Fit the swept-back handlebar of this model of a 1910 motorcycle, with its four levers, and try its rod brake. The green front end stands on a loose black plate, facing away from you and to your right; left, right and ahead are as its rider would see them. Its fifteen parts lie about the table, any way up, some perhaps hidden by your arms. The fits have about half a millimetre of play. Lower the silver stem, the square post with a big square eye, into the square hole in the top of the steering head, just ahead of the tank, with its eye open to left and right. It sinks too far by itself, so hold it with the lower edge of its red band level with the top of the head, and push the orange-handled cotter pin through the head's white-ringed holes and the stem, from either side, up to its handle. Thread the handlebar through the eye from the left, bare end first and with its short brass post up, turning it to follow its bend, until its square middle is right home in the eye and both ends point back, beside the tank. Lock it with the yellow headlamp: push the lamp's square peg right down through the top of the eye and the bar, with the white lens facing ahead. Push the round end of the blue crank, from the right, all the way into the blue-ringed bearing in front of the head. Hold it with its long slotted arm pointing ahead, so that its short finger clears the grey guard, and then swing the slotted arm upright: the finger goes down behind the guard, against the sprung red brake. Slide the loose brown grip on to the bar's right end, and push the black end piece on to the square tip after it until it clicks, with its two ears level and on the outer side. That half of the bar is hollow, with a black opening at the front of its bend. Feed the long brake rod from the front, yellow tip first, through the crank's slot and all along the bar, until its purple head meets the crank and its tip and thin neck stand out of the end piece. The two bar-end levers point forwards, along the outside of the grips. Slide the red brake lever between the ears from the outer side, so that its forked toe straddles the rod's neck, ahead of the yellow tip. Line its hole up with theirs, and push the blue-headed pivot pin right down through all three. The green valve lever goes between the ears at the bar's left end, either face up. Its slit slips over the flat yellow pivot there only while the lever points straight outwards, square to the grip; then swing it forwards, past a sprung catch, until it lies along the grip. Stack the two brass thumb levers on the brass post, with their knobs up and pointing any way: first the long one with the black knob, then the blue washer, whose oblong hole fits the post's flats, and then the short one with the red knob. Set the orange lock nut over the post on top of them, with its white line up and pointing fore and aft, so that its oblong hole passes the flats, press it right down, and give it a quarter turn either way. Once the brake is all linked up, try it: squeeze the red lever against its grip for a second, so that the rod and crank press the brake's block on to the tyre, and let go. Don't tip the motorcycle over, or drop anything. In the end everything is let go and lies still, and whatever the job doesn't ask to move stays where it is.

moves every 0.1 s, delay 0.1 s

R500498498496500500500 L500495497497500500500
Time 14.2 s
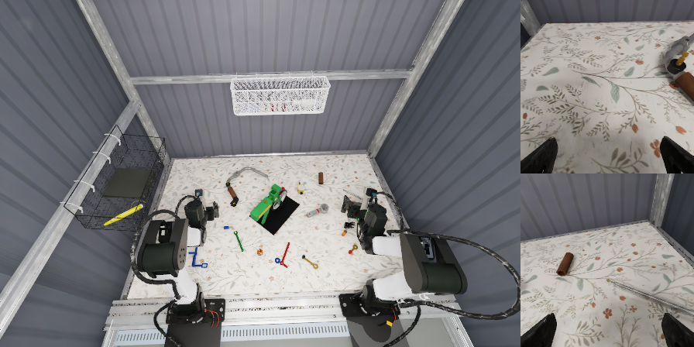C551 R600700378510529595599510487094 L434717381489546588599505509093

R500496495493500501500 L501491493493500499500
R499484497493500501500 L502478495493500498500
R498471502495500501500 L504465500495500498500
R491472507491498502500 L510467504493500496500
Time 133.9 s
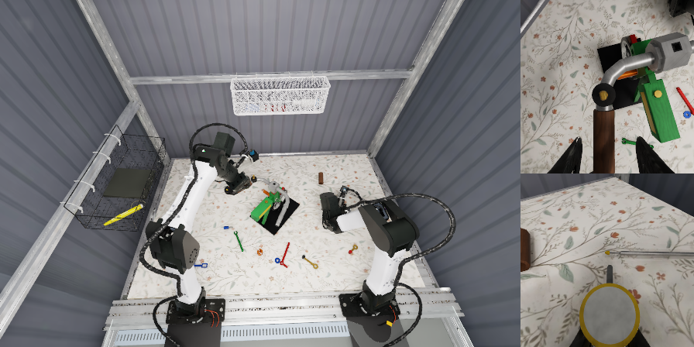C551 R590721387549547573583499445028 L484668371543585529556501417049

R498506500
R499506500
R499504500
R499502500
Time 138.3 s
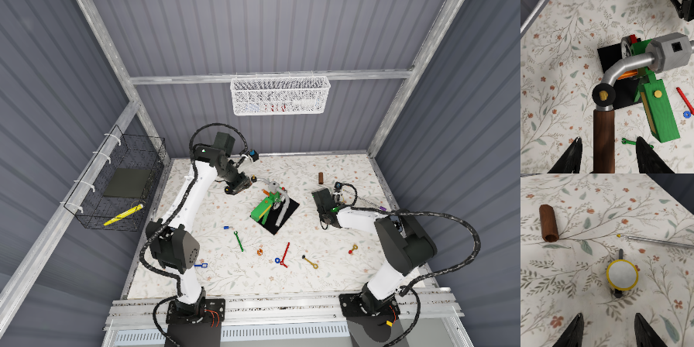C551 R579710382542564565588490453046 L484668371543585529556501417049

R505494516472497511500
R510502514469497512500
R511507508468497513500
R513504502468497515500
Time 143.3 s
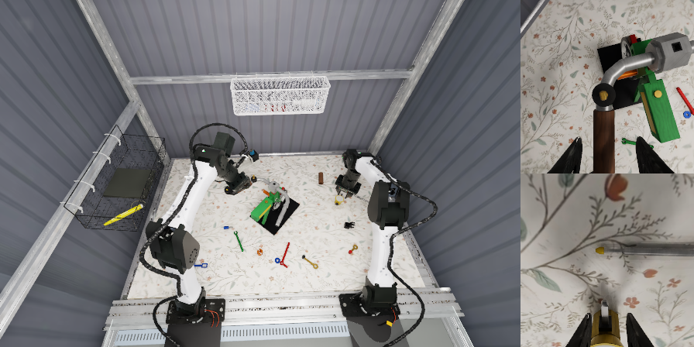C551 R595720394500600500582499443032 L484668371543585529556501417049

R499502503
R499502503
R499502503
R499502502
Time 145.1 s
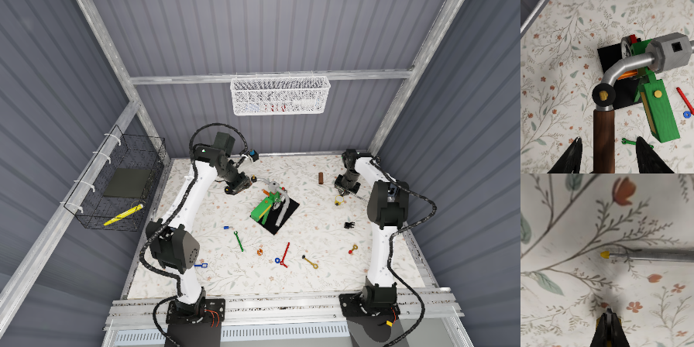C551 R595721395500600500583500444006 L484668371543585529556501417049

hold
hold
hold
R500499502
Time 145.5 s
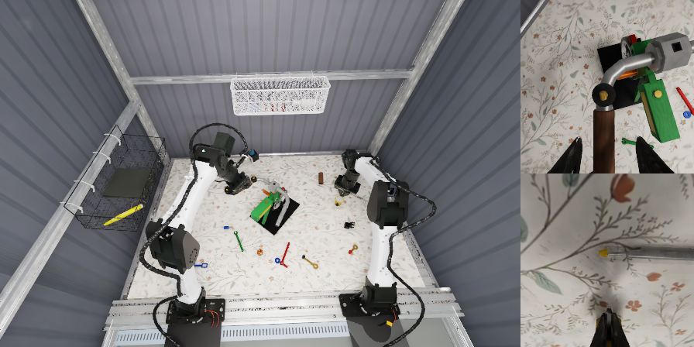C551 R595721395500600499583499444006 L484668371543585529556501417049

R500499502
R499491500500501501496 L509491499504503495500
R497482497499502502496 L517482499509506490500
R491472498500505505496 L524473495513508485500
R486465498502507507496 L527464490516510483500
R478460494502510512496 L531454484519512481500
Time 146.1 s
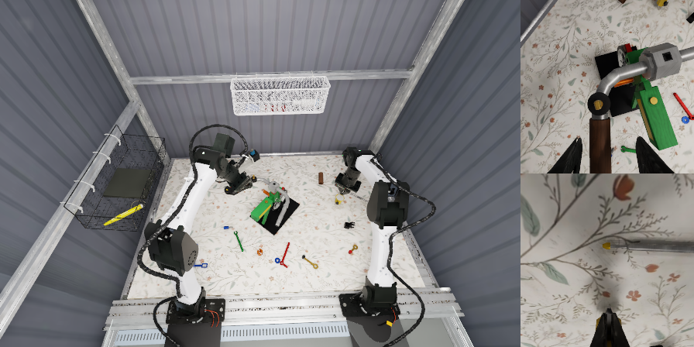C551 R594716395497600499582501443006 L488666371552579532552500415049

R472454490503513515496 L532449481520514480500
R467441487504515518496 L531451478520515481500
R463429486506517520496 L529453476520515481500
R464429485506516520496 L525458476519514483500
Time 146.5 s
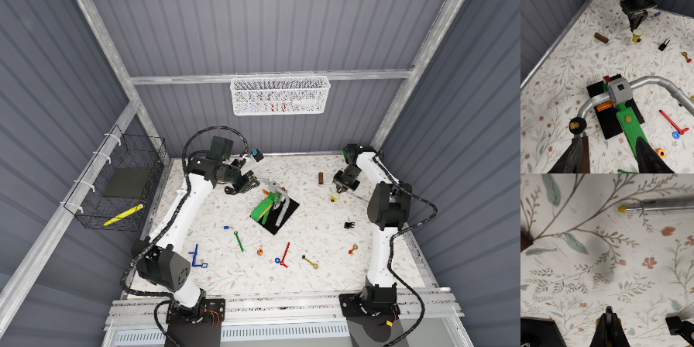C551 R586707392483599499574512434006 L496654365568564537542507410049

R466435484505515519496 L521461477517513485500
R470443485504514518496 L518464479516512486500
R471448484502513518496 L515468480515511488500
R472449483501512518496 L513472479514511489500
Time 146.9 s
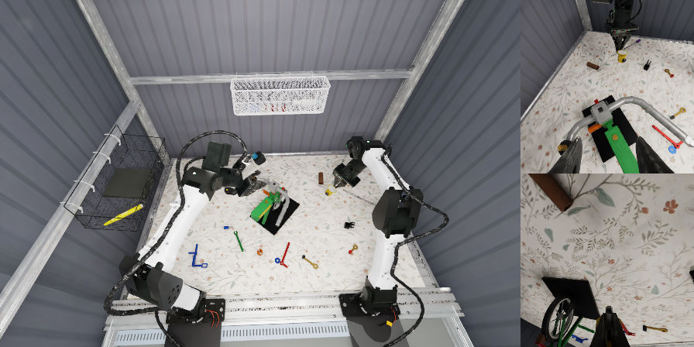C551 R577692388468595505562525425006 L501647358579550536534514407049

R472450482501511518496 L512472480513510490500
R470448481501511518496 L510474482513509490500
R469446482502511519496 L509476483512507491500
R469448482501510519496 L507478485511506492500
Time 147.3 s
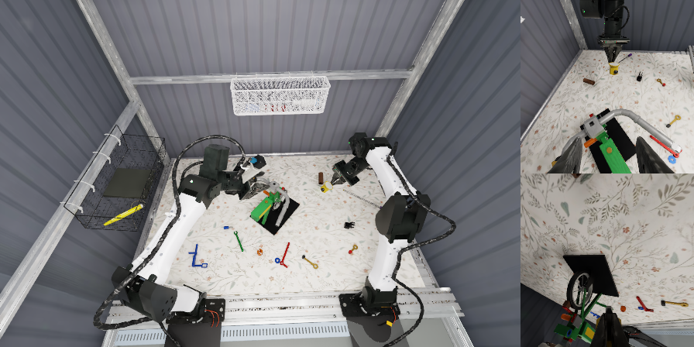C551 R570681383455589507550532420006 L503642354585541534529519406049

R466452483500510520496 L511482487510506494500
R464455483499509521496 L514487489508506495500
R464459485499508520496 L515493491506505496500
R461461486498506521496 L510494494504503496500
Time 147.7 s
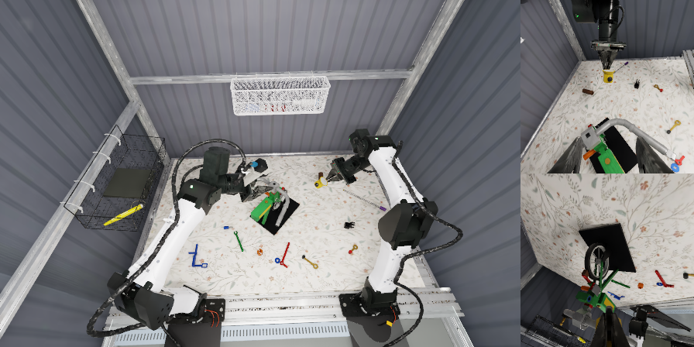C551 R560670378442581509538536415006 L507640351588536532524524406049

R459463487497505521496 L505493497504502497500
R460466489497504520496 L502491498504501497500
R458466487496503521496 L501492497504501497500
R458465485496503521496 L501492497503501497500
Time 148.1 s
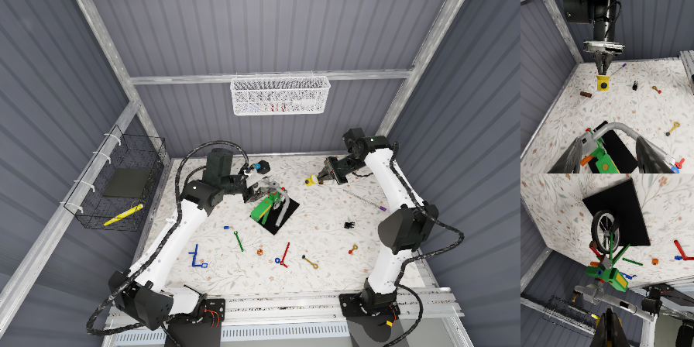C551 R549665375431572506530535411006 L508640350588536531524524406049

R461465485496502520496 L501492497503501497500
R461464482495500520496 L501492497503501498500
R461463481495499521496 L500494497
R467467482495499518496 L500497498
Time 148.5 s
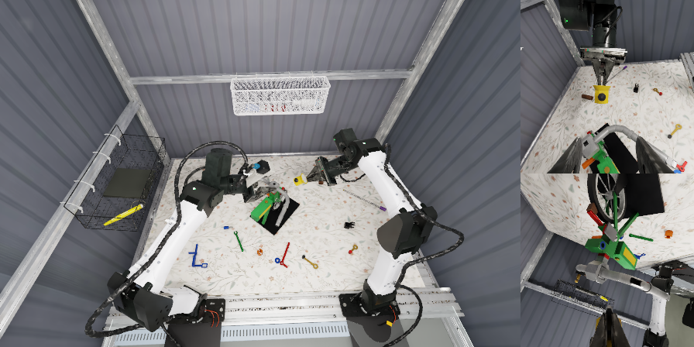C551 R537660370421562500524531408006 L508639350589533532524526406049

R470467480495498517496
R474466481496498516496
R478469481496497515496 L500502500
R481470482497497514496 L500502500
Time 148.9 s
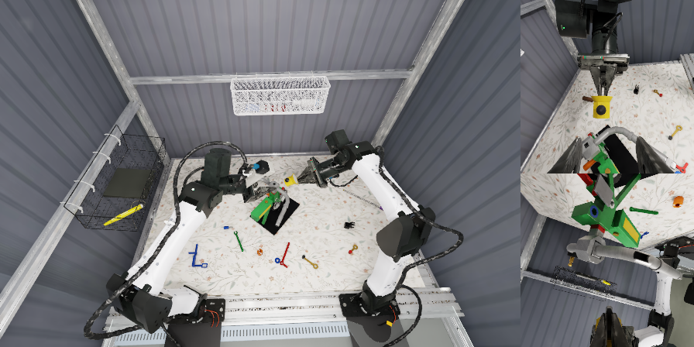C551 R528656365416553494523525406006 L508638350589532532523527406049

R484473484498497513496
R488475485499497511496
R490476486500498510496
R493477488501498509496
